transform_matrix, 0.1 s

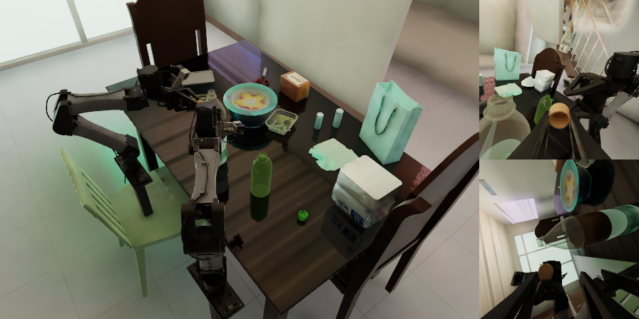R 236 45 335, 52 79 -33, -30 -19 -93, 60. L 235 115 352, 47 -88 5, -84 -43 33, 29. Camera -199 -711 1038, 41 56 -72, 80 -60 0
right matrix: 0.797 -0.302 0.523 0.236 -0.588 -0.192 0.786 0.045 -0.138 -0.934 -0.331 0.335; gripper: 0.060
left matrix: 0.268 -0.843 0.467 0.235 0.195 -0.427 -0.883 0.115 0.943 0.328 0.050 0.352; gripper: 0.029

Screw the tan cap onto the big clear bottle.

right matrix: 0.768 -0.282 0.575 0.241 -0.616 -0.080 0.784 0.056 -0.175 -0.956 -0.236 0.363
left matrix: 0.207 -0.883 0.422 0.222 0.215 -0.380 -0.900 0.114 0.954 0.277 0.112 0.372; gripper: 0.015
